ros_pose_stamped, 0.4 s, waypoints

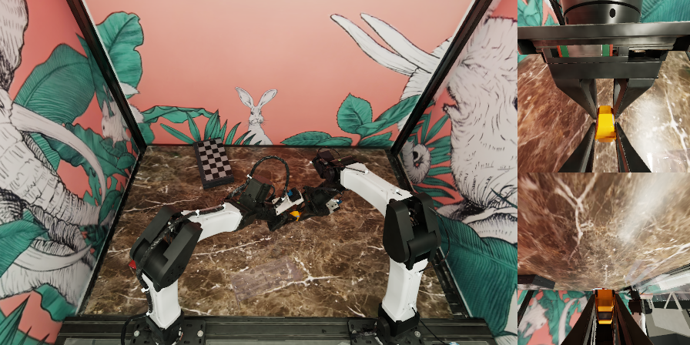R 330 -85 106, -14 52 -84, -97 -25 1, 25. L 322 -55 113, 19 -81 -55, -97 -24 1, 25. Camera -124 67 878, 64 -1 -77, 0 -100 2
right_pose: {position: {x: 0.3298, y: -0.0848, z: 0.1062}, orientation: {x: -0.758, y: 0.590, z: 0.222, w: 0.168}}
right_gripper: {position: 0.0254}
left_pose: {position: {x: 0.3220, y: -0.0545, z: 0.1134}, orientation: {x: 0.696, y: -0.541, z: 0.368, w: 0.295}}
left_gripper: {position: 0.0251}

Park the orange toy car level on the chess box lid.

right_pose: {position: {x: 0.3306, y: -0.0852, z: 0.1062}, orientation: {x: -0.757, y: 0.591, z: 0.223, w: 0.167}}
right_gripper: {position: 0.0541}
left_pose: {position: {x: 0.3208, y: -0.0530, z: 0.1121}, orientation: {x: 0.698, y: -0.541, z: 0.365, w: 0.294}}
left_gripper: {position: 0.0196}
